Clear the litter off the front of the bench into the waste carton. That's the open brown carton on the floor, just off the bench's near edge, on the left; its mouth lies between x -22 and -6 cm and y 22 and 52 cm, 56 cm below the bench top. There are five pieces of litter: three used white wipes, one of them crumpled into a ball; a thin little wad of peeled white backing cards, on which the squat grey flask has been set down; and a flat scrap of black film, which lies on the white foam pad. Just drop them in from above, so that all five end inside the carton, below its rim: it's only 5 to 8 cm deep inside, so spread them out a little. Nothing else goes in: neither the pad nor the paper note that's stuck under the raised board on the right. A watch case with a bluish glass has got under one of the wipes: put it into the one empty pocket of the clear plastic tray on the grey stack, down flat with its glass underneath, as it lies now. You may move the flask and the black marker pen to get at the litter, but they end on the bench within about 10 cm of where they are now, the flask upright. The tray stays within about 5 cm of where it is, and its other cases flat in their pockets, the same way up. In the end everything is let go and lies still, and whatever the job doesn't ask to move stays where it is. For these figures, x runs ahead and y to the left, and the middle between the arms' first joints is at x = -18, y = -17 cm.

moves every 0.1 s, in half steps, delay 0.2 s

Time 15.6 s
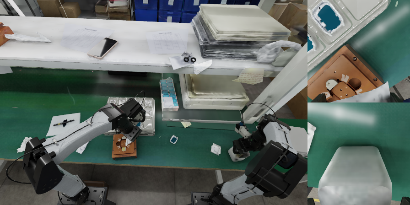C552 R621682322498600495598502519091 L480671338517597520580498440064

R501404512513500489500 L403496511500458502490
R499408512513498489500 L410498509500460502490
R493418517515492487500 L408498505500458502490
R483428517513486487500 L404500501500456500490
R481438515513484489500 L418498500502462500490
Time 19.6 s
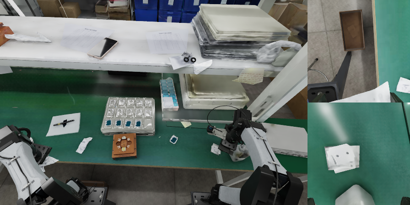C552 R599679332508598519544480587091 L382672304478597505513497599064

R496492498 L499508484498494500490
R496490500 L501508486
R496490500 L501508486
R496490500 L501508488
R496488500 L501508488
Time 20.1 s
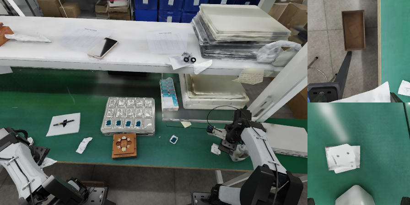C552 R599679332508598518544480588091 L381672303478597504510498600064

R496488500 L501508488
R496488500 L501508488
R496488500 L501508488
R496488500 L501506490
R496488500 L500502494
R496488500
R498488500
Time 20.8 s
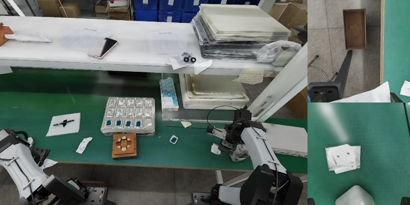C552 R599679332508598518544480588091 L382673302479598504508498600064

R498490502
R500492502
R500494502
R500494502
R500494502
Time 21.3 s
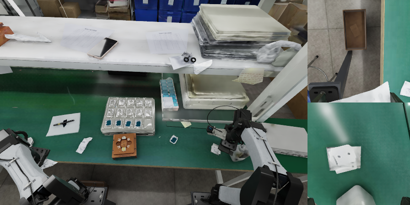C552 R599679331508598518544480588091 L382673302478598504508498600064

R500494502
R500494502
R500496502
hold
hold
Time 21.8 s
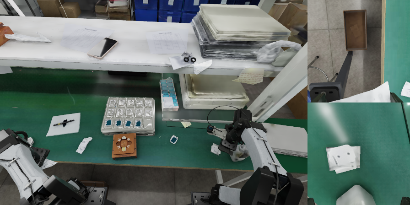C552 R599678332508598519545480587091 L382673301478598503508498600064

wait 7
R498508502498500500500 L502500500500500500526
R496518504496500500500 L500500500500500500526
R494534506492500503500 L500500500500500500521
R493552509486500503500
R490566503482498505500 L507502512498512500500
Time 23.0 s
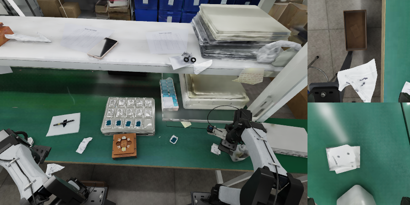C552 R599678332508598519546479587091 L382673301478597503508498600089

R488570499480498506500 L514502521498524500500
R487570493480498506500 L520506531498538500500
R487572487478498506500 L525508538498548498500
R489566485480498506500 L527508540496554498500
R489560483482496505500 L529510542496556498500
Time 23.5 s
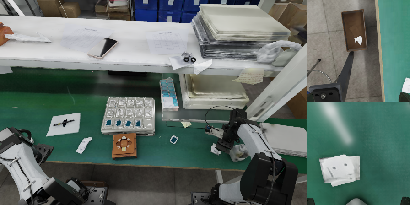C552 R599687335506599513546486588091 L383674304478597505519500598089

R489552483484496503500 L531512542496556496500
R489548483484496503500 L533514542496556494500
R489544483486496503500 L533516544494558494500
R491542483486498503500 L533520544493558492500
R491540483488498503500 L535520543493558492500
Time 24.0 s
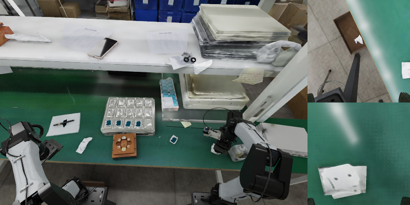C552 R598693334504600507546492588091 L388675310479597509550503586089

R491540483488498503500 L537520541493558492500
R491538483488496503500 L537518543494558494500
R491536483488496503500 L537516543496558494500
R491534483488498503500 L537514541496558494500
R490534481488498503500 L539514541496558494500
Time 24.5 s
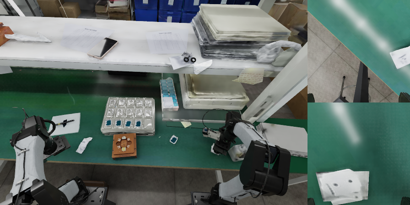C552 R598695334503600505546494588091 L393678317482598511577507563089

R490534481488496503500 L539514541498560496500
R490534481488496503500 L539512543498560496500
R491534483490498503500 L539510541498560496500
R491534483490498503500 L539510543498560496500
R490534481488496503500 L538506545500558496500
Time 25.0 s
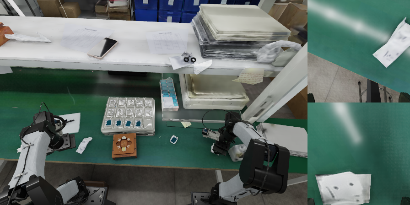C552 R598697334503600504547495588091 L398680323486598514594509533089

R490534481488496503500 L536502545502558498500
R490532481488498503500 L529498536504542496500
R490530481490496503500 L529494534504540498500
R490530481490496503500 L529494534504538498500
R490530481490496503500 L529496536504538496500
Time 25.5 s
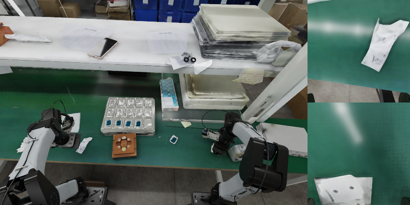C552 R598698334502600503547496588091 L402682328489598516599511502089

R491528483490496503500 L522494530504528496500
R490530481488496503500 L522492530504528496500
R490530481488496503500 L525492532506530496500
R491530483490496503500 L527492536506532496500
R491528483490496503500 L527492536506532496500
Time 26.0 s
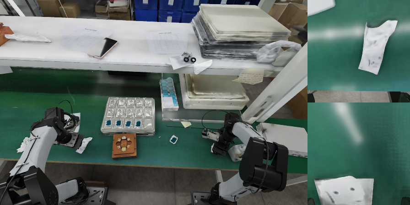C552 R598699334502600502547497588091 L403683330491598517598512485089

R491528483490498503500 L524490530506524496500
R491528483490496503500 L520486527506516496500
R491528483490496503500 L518486525506510496500
R491526483490498503500 L516486523506508494500
R491526483490496503500 L514486523506508494500
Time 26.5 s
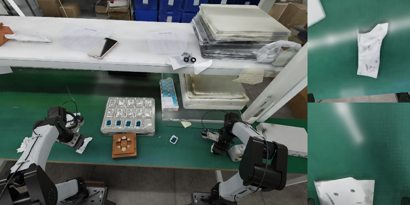C552 R598699334502600502547497588091 L405684332492598517596512473089

R491526483490496503500 L514486523508508493500
R491526483490496503500 L514486523508506493500
R491526483490496501500 L514484523508504493500
R491526483492496501500 L514484521506504494500
R493520486494498500500 L514486521506504496500
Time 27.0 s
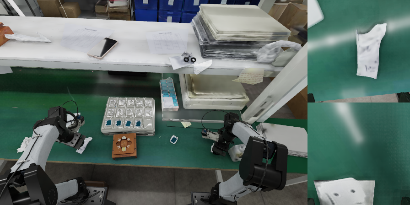C552 R598699333502600501547498588091 L405684332493598518595512472089

R495516488494498500500 L512484521506504496500
R495516488494498500500 L514486521506504494500
R495516488494498500500 L514486521506504496500
R495516488494498500500 L514486521506504496500
R495516488494498500500 L514486521506504496500
R495516488494498500500 L512486521506504496500
R495516488494498500500 L514486521506504496500
R495516488494498500500 L511488517506504494500
R495516488494498500500 L511490515504504494500
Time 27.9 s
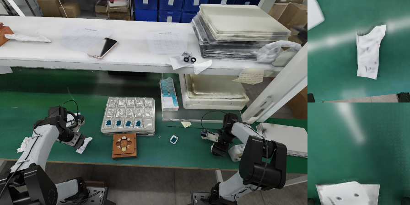C552 R598700333502600500546499589091 L405684333493598518595512471089

R495516488494498500500 L511490515504502496500
R495516488494498500500 L509490515504502496500
R495516488494498500500 L509490513504502496500
R495516488494498500500 L509490513504502496500
R495516488494498500500 L509490513504502496500
R495516488494498500500 L509490513504502496500
R495516488494498500500 L509490513504502496500
R495516488494498500500 L509490513504502496500
R495516488494498500500 L509494511
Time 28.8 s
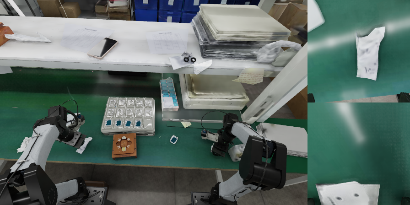C552 R598700333502600500546499589091 L406683333493598519595512471089

R495516488494498500500 L506498506
R495516488494498500500 L504500502
R495516488494498500500
R495516488494498500500
R495516488494498500500 L506526506494502496485
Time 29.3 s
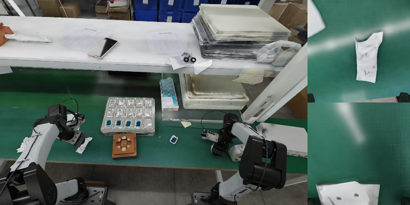C552 R598700333502600500546499589091 L406682335495598520595511470089

R495516488494498500500 L509552509486504495485
R495516488494498500500 L511574507479504494492
R495516488492498503500 L508578495479502494500
R495516488492498503500 L509572487480500496500
R495516488492498503500 L509560481482500495500
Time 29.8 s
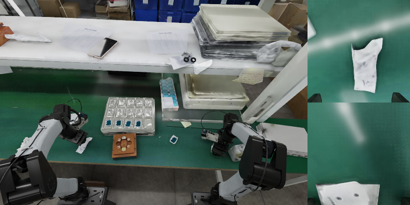C552 R598700333502600500546499589091 L407689338498599514594507468074

R495516488492498503500 L508554479484500495500
R495516488492498503500 L506548477486500497500
R495516490492498503500 L506544475488500497500
R495518488490498503500 L506540475488498497500
R495518488490498503500 L506536475488498497500
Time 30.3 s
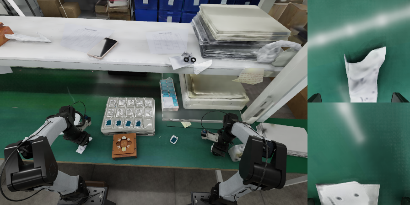C552 R598700333502600500546499589091 L408698338500600507594503467074

R495518488490498503500 L506530475490500497500
R495518488490498503500 L506530475490500497500
R495518488490498503500 L506530477490500499500
R495518488490498503500 L506534475490500497500
R495518488490498503500 L506534473490500497500
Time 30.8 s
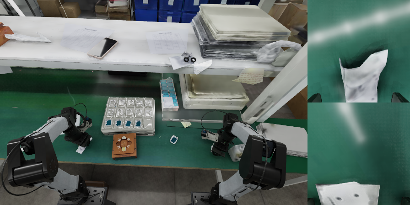C552 R598700333501600500546500589091 L408701337501600504594501467074

R493518488490498503500 L504528474490500499500
R495518488490498503500 L504522476492500499500
R495518490490498503500 L504518478492500499500
R495518490492498503500 L504518478492500499500
R495518490492498503500 L504518478494500498500
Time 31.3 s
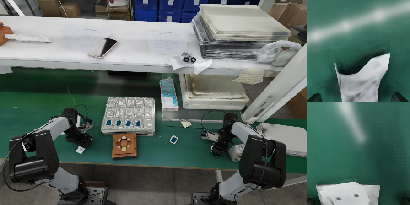C552 R598700333501600499546500589091 L408703337501600502594499467074

R493518488490498503500 L504516478494500498500
R495518488490498503500 L504516478494500498500
R495518488492498503500 L504516478494500498500
R495518490492498503500 L504516478494500498500
R493518488490498503500 L504516478494500498500
R495518488490498503500 L503512484
R495518488492498503500 L499506492
R495518490492498503500 L499506492
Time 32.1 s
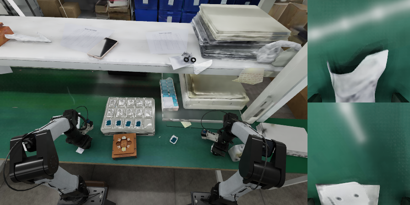C552 R598700333501600499546500589091 L409705335502600500594498467074

R493518488490498503500 L499506492
R493518488490498503500 L501506492
R495518488492498503500 L501506492
R495518490492498503500 L501506492
R493518488490498503500 L499506492
R493518488490498503500 L501506492
R495518488492498503500 L501506492
R495518490492498503500 L501506492
R493518488490498503500 L501506492
R493518488490498503460 L501506492496498500460
R495518488492498503460 L499506492496498500460
R493518488492498503460 L501506492496500500460
R493518486490498503460 L499506492496500500463
R493518486490498503460 L499506492496500500465
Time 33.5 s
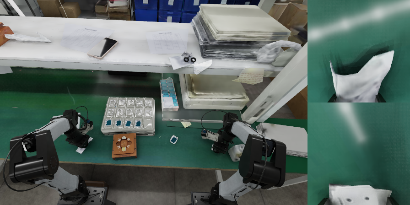C552 R598700333501600499546500589060 L409705335502600500594498467036

R493518486490498503460 L499506492496500500465
R493518486492498503490 L499506492496500500465
R495492492496498502490 L498478498504498502490
R496466496502498500490 L496450504512498503490
R488428499506494498490 L486408503521498506490
R479392508514492495490 L474372506531498510490
R468394525521486492490 L462380503533498510490
